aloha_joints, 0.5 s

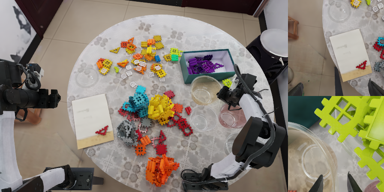R joints -21 104 70 -31 -12 13, 407 -433 88, 47 4 -88, -45 -85 -28, 32. L joints 11 77 98 -85 7 10, 272 346 314, 45 -2 -89, -1 -100 2, 92. Camera -17 -10 927, 44 -2 -90, 1 -100 2
[0.200, 1.347, 1.705, -1.481, 0.120, 0.182, 1.00, -0.373, 1.811, 1.226, -0.540, -0.202, 0.218, 0.35]

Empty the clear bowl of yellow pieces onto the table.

[0.200, 1.347, 1.705, -1.481, 0.120, 0.182, 1.00, -0.307, 1.631, 1.263, -0.708, -0.170, 0.222, 0.35]
